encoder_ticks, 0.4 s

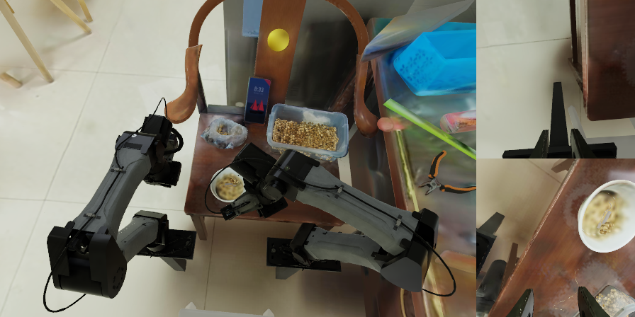R joints 60 58 53 -74 5 -64, 100 -65 145, 17 13 -98, 82 54 21, 39. L joints -5 55 42 -69 0 1, 156 199 97, 13 0 -99, -9 -100 -1, 21. Camera -174 -16 847, 49 2 -87, 8 -100 2
2726,2707,2652,1206,2100,1319,39,1996,2679,2527,1265,2044,2059,21

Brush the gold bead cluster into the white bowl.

done
